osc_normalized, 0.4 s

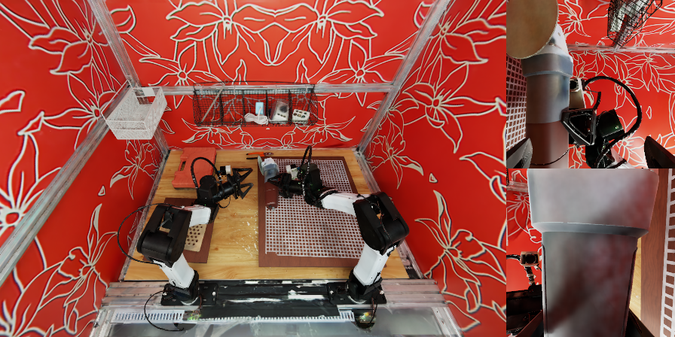R 393 -15 140, 37 87 -33, -5 -34 -94, 54. L 382 82 200, 52 -86 -1, 2 0 100, 94. Camera -136 63 872, 65 1 -76, 0 -100 -1

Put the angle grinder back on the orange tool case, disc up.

[-0.080, 0.033, 0.174, 0.335, -0.056, 0.030, 0.72, 0.000, 0.000, 0.000, 0.000, 0.000, 0.000, -0.96]
